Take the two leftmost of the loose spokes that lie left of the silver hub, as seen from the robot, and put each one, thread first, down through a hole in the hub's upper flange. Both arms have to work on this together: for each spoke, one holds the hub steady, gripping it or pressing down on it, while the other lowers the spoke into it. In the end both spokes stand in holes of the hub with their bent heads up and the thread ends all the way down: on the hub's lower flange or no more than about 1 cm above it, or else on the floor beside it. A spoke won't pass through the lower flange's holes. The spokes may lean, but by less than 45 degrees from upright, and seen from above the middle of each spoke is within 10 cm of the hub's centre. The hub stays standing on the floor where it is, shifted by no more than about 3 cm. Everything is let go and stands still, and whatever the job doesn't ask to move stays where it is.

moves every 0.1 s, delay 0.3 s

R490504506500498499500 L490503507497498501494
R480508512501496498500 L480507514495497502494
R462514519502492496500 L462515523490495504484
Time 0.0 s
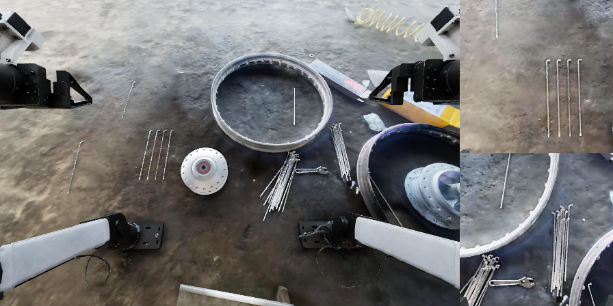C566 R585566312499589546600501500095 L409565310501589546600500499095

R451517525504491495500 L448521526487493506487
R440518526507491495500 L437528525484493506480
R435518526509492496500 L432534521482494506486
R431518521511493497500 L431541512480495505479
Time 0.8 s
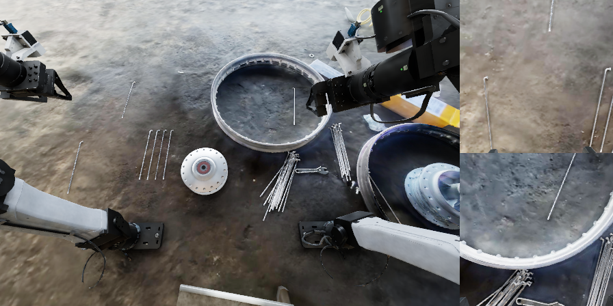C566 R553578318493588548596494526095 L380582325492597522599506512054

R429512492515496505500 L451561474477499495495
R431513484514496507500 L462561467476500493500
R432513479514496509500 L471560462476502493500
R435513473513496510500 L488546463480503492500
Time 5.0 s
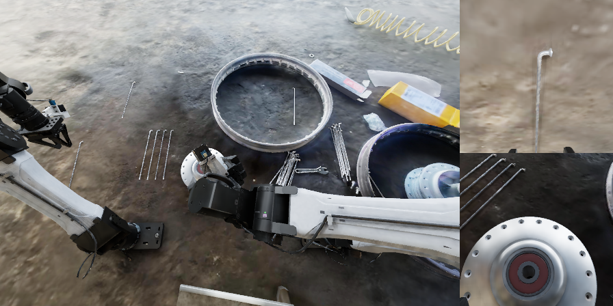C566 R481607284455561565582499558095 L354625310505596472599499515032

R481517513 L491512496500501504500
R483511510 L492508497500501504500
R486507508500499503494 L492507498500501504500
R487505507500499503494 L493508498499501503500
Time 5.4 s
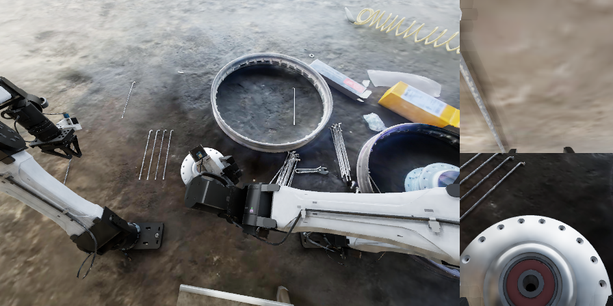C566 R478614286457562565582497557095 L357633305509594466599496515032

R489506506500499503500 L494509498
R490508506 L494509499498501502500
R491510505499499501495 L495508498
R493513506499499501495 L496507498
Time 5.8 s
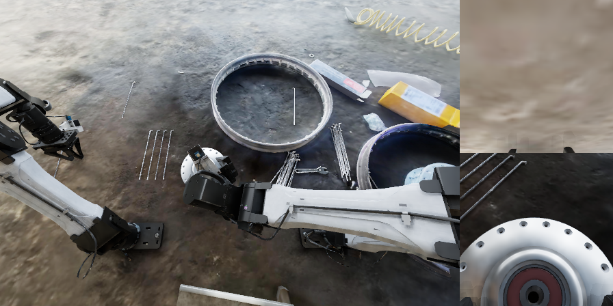C566 R476616288456562565582497558089 L356635304507594466599498514032

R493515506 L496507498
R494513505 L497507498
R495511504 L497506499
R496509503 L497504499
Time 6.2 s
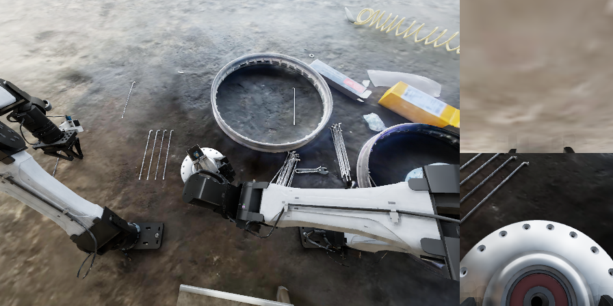C566 R475617288455561565582498558085 L356635304506594466599499514032

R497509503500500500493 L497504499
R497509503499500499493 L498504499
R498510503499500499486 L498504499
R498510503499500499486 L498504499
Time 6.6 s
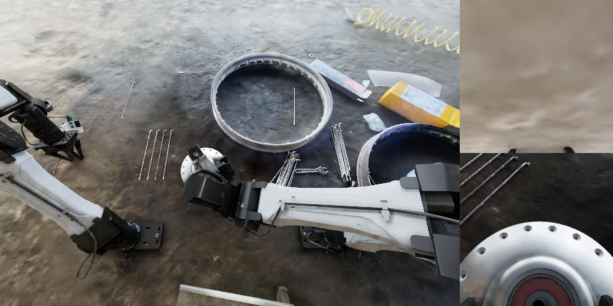C566 R474618289454561565581499558083 L356636304506594465599499514032

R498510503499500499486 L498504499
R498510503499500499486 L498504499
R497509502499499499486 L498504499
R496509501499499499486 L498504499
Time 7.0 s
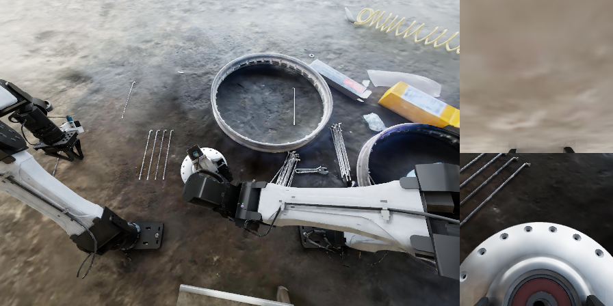C566 R475618289455561565582499558065 L356636304505594466599499514032

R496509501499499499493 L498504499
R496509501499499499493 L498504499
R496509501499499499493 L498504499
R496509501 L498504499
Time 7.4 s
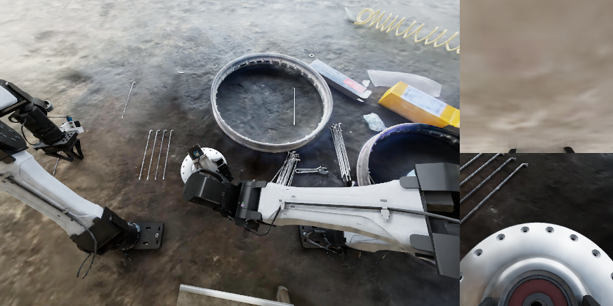C566 R475618289455561566582499557061 L355636304505594465599500514032

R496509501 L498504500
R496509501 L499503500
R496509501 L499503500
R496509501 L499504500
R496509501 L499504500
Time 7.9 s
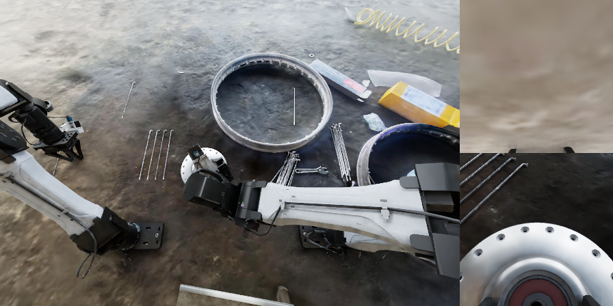C566 R475618289455561566582499557061 L355636304505593465599500514032

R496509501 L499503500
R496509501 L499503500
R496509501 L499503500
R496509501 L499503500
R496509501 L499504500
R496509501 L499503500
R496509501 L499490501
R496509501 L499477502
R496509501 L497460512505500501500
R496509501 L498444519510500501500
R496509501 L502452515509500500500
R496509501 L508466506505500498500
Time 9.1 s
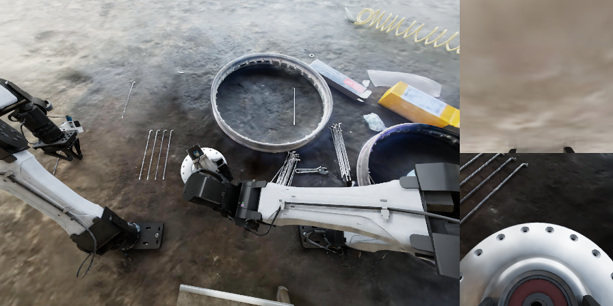C566 R475618289455561566582499557061 L354635305504593465599500514032

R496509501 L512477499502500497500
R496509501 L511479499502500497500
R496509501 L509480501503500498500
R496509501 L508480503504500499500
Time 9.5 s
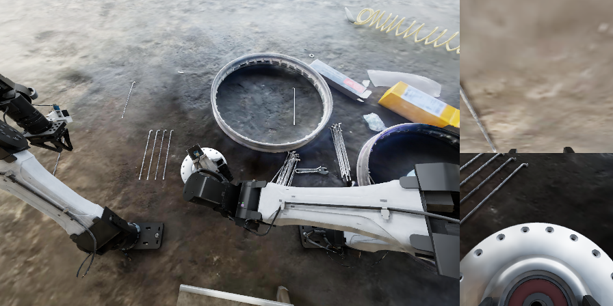C566 R475618289455561566582499557061 L351627309502595469599502513032

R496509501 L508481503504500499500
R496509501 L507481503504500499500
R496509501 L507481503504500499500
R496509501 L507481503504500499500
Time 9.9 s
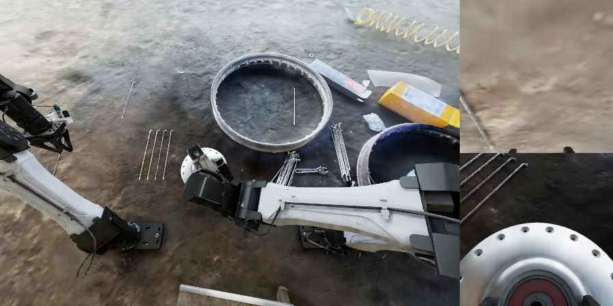C566 R475618289455561566582499557061 L352627308503595468599501513032

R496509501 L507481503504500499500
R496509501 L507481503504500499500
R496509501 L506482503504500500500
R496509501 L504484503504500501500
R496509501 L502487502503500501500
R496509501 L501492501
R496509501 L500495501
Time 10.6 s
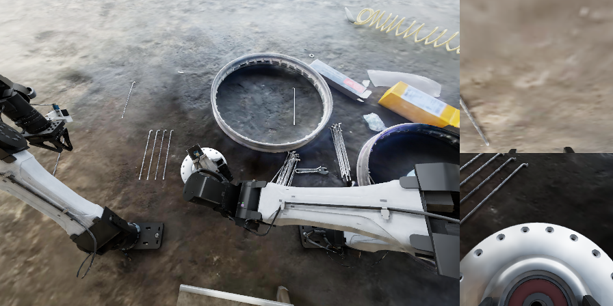C566 R475618289455561566582499557061 L353625308505595470599499514032

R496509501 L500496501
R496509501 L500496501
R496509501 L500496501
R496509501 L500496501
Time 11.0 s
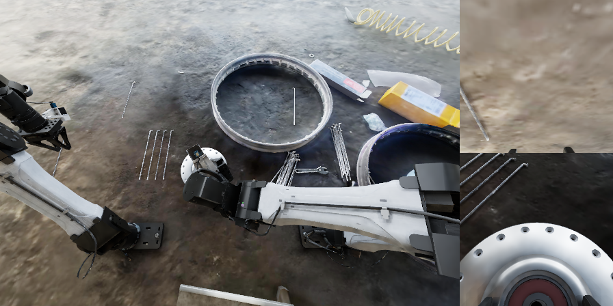C566 R475618289455561566582499557061 L354623309505595471599499514032

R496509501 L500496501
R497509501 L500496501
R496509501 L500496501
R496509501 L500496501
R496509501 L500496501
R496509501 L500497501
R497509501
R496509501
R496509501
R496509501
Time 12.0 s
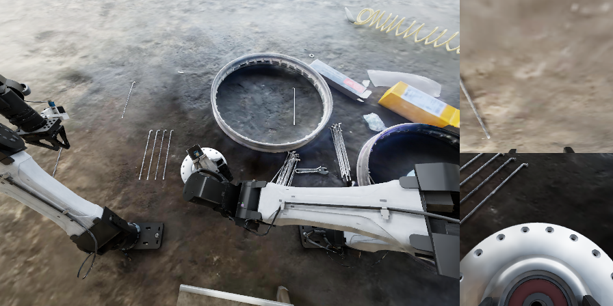C566 R475618289455561566582499557061 L354622309504596472599500514032

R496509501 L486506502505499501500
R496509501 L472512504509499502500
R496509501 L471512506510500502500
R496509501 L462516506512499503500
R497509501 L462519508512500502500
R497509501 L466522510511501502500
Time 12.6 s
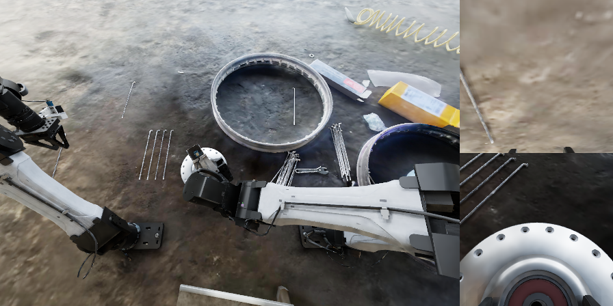C566 R475618289455561566582499557061 L351622309504597476599499514032

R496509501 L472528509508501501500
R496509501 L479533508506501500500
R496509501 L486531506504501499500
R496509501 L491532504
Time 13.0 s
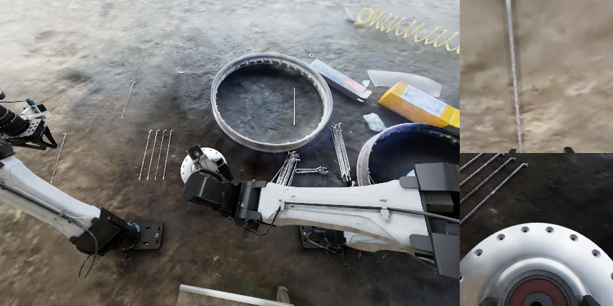C566 R475618289455560566582499557061 L341623310500599488599502516032

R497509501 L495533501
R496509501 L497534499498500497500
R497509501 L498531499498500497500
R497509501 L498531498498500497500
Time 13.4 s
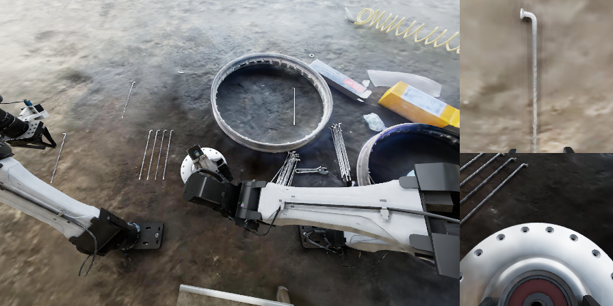C566 R475618289455560566582499557061 L337626312498600493599503515032

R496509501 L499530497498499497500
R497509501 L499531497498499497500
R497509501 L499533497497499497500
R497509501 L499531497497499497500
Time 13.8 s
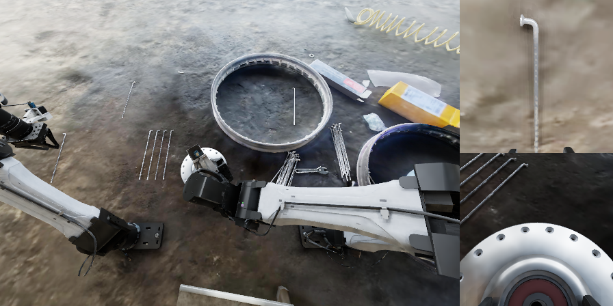C566 R475618289455560566582499557061 L337629312498600493599502514032

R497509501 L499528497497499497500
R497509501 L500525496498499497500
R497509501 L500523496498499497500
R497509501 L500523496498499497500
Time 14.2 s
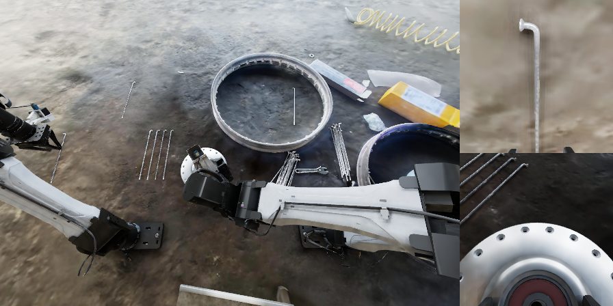C566 R475618289455560566582499557061 L336631313499600493599502514032

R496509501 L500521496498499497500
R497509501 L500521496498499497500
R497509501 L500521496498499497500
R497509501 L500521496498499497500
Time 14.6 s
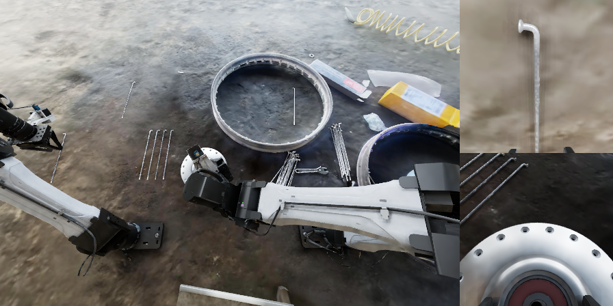C566 R475618289455560566582499557061 L336632313499600493599502514032

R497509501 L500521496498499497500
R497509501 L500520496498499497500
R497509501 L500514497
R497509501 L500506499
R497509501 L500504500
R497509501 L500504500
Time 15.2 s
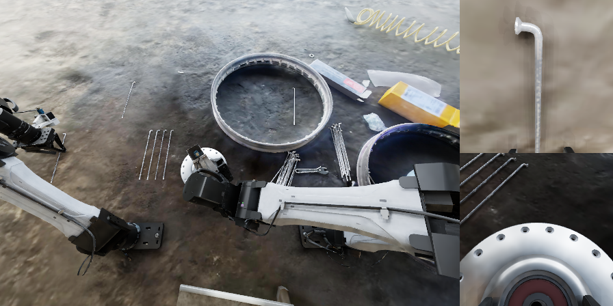C566 R475618289455560566582499557061 L337636312501600492599500515032

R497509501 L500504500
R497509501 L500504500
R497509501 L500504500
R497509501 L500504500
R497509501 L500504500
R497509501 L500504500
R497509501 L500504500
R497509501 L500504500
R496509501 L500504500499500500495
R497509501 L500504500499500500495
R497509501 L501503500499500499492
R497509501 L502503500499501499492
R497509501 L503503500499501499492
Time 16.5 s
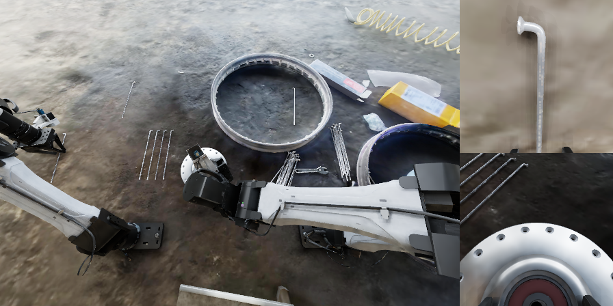C566 R475618289455560566582499557061 L336636312501600492599501515029

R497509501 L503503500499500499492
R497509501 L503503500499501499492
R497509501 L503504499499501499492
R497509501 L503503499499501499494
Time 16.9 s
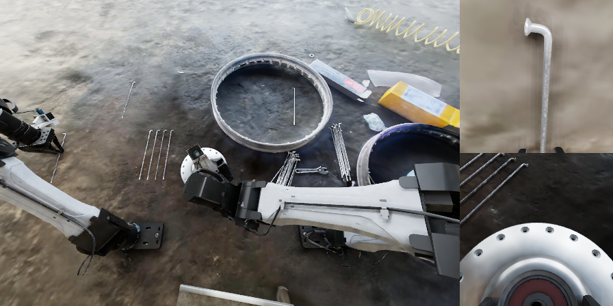C566 R475618289455560566582499557061 L336636312500600492599501515019

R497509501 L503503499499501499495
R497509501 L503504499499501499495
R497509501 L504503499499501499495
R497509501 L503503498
